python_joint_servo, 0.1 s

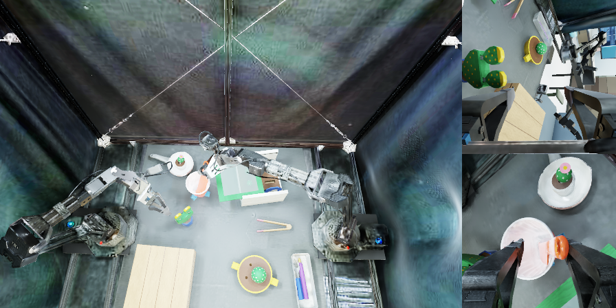R joints -27 23 -10 22 36 -1, 228 93 165, 9 68 -73, 80 -48 -35, 39. L joints 55 -35 52 -68 74 27, 36 201 233, -42 -80 -43, -42 -25 87, 65. Camera -210 -10 1220, 43 -1 -90, 2 -100 2
right.servo_j([-0.477, 0.399, -0.169, 0.387, 0.633, -0.025])
right.gripper.move(0.039)
left.servo_j([0.952, -0.610, 0.911, -1.182, 1.289, 0.480])
left.gripper.move(0.065)

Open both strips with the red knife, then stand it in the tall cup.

right.servo_j([-0.476, 0.402, -0.177, 0.386, 0.633, -0.019])
right.gripper.move(0.040)
left.gripper.move(0.066)
